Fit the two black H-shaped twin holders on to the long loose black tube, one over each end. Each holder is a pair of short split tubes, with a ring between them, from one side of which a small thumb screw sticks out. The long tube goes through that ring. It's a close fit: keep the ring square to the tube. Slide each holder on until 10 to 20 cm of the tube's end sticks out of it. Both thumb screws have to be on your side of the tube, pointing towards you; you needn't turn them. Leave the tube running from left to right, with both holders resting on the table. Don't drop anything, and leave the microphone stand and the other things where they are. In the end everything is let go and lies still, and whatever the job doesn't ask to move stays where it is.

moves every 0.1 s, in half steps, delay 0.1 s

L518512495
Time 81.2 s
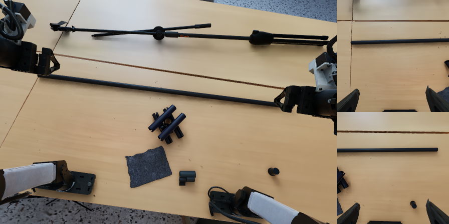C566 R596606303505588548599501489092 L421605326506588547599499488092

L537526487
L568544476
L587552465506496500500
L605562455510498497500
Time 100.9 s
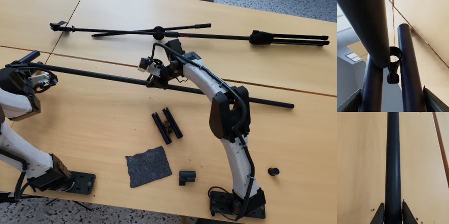C566 R490670356430571505510503600024 L362660358447531579490590458082

L500498496
L500500496
hold
hold
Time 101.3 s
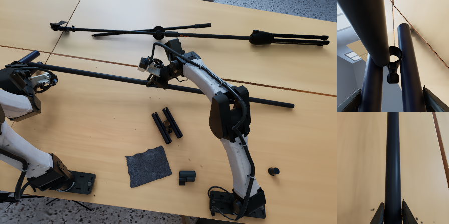C566 R490670356430571505510503600024 L362660357446531578490590458082

hold
hold
L500490500504500500490
L500482500504500502490
L500478498
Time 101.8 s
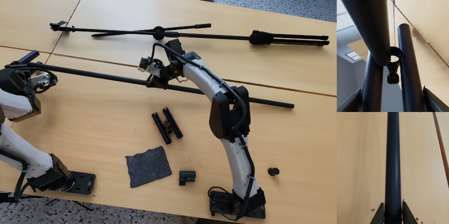C566 R490670356430571505510503600024 L362659357446530579490591459082

L500482498504500502490
L500492496
L502502496
L500502498
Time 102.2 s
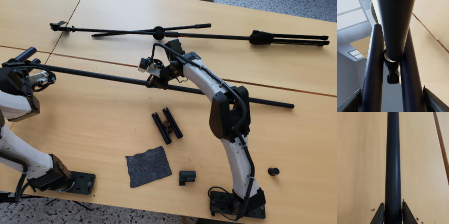C566 R490670356430571505510503599024 L363656357445527579489592462082

L500500498
hold
L500504498
L500506500
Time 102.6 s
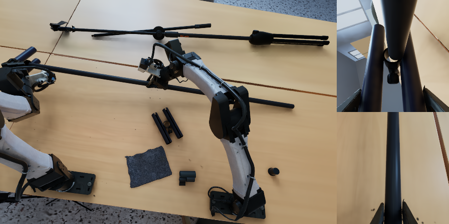C566 R490670356430571505510503599024 L363655357445527579489592462082

L500506500
L500506500
L498504500
L500504500
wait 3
L500502500498498502490
L502504500498496502490
L506504500
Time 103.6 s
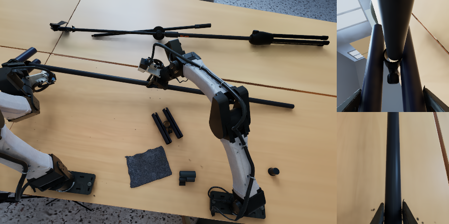C566 R490670356430571505510503599024 L363656356445527579490592461082

L510504499
L512506499
L514504499
L512502499
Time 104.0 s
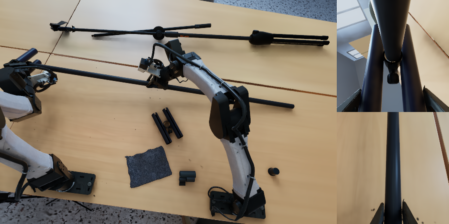C566 R490670356430571505510503599024 L364656356444528578490591460082

L506500500
L504498500
L504498500
L504498500
L504498500
hold
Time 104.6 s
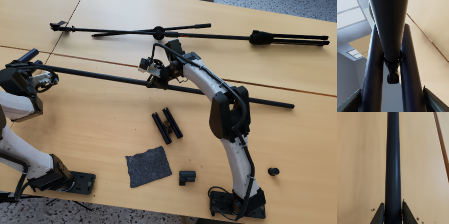C566 R490670356430571505510503599024 L365657356444528578490591460082

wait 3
L504496500
L506496500
L512496499
L514498499
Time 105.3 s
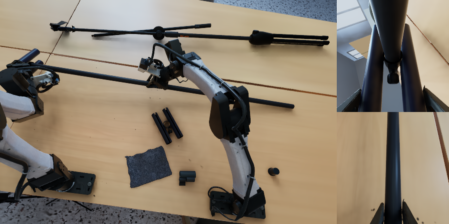C566 R490670356430571505510503599024 L366657356444528578489591460082

L528500498
L542500497
L562502493
L575502490500500500490
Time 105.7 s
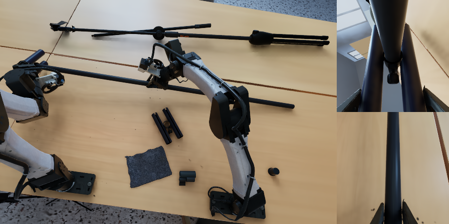C566 R490670356430571505510503599024 L370657356444528578489591460082

L581504489
L581504487
L579504486
L579504484500494500490
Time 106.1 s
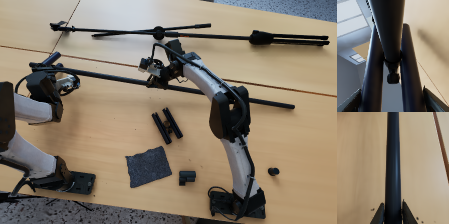C566 R490670356430571505510503599024 L388658355448528581487591460082

L573504484502494500490
L569504484502492500490
L551506486500492500490
L535504487500492500490
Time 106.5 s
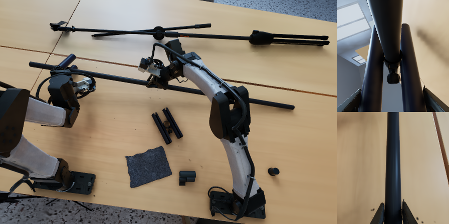C566 R490670356430571505510503599024 L403658354449527582486591461082

L511504489500490500490
L499504492498492500490
L494504494498494500490
L494502496
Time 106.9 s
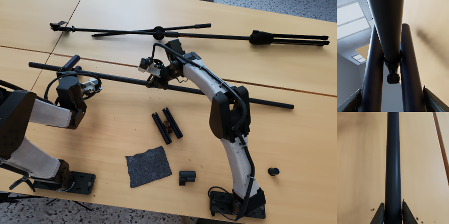C566 R490670356430571505510503599024 L407659353448527581487591461082

L494502496
L494504496
L496502498
L496502498
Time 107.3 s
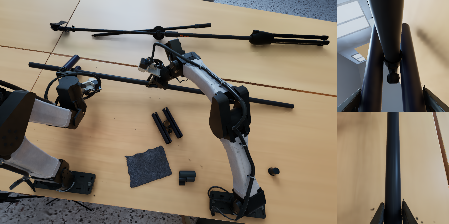C566 R490670356430571505510503600024 L407659352447527581487591461082

hold
hold
hold
L498502500498498500514
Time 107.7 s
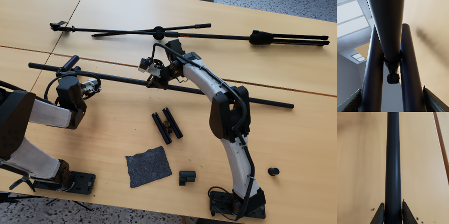C566 R490670356430571505509503600024 L407659352447527580487591461082

L500502500500498500510
L500500502500498500509
hold
R496498500 L502500504
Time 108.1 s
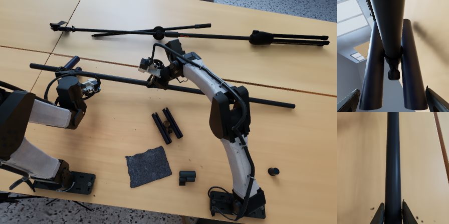C566 R491671356430572505510502599024 L406659352445527579487591460090

R496496500 L504500506
R496496500 L503494488
R496496500 L502486472
R498496500 L500474450
R498498500 L499472434
